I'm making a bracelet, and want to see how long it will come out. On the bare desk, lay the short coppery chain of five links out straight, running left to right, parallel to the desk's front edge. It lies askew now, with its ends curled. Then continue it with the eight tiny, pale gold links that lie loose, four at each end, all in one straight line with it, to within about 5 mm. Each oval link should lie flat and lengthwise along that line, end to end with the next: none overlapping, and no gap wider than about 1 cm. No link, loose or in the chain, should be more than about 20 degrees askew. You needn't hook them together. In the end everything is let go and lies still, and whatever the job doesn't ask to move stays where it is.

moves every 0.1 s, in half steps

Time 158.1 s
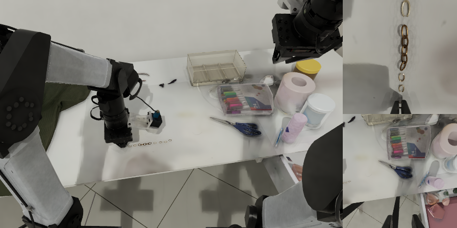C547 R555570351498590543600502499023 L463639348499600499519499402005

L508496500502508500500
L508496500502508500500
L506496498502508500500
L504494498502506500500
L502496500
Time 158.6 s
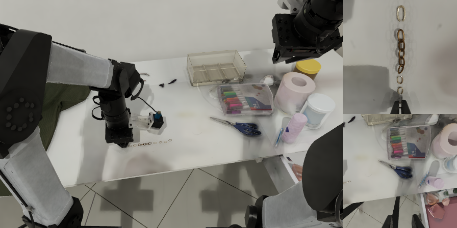C547 R555570351498590543600502499023 L464639348499600499516499401005

L500496500
L500496500
L500496500
L502496500
L502496502
L502496502
L500496502
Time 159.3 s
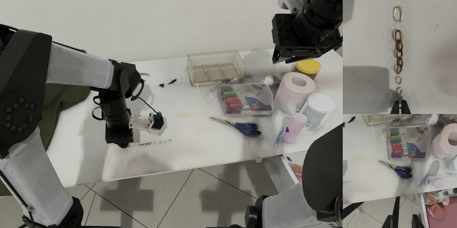C547 R555570351498590543600502499023 L464639348499600499515499401005

L500496502
hold
hold
hold
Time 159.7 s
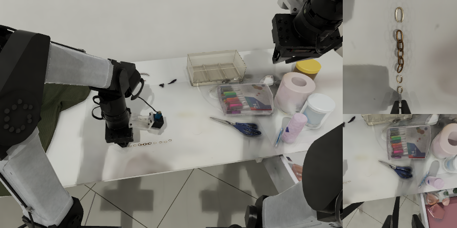C547 R555570351498590543600502499023 L464639348499600500515500401005

L500500500498500500519
L500502500498500500519
L500500500498500500512
L500498500
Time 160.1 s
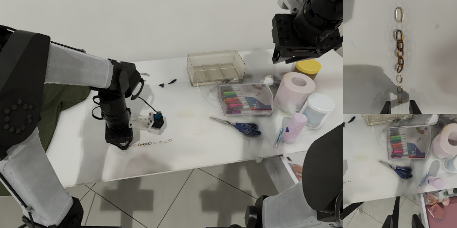C547 R555570351498590543600502499023 L464639348499600500515500401023

L500478504498494500500
L502458506500486500500
L506442534500448498500
L507436558502412498500
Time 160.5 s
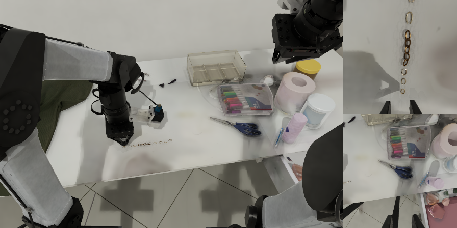C547 R555570351498590543600502499023 L465633351499600501526501403023

L508456582500382500500
L506490588494364500500
L504516582488356499500
L502520580488350499500
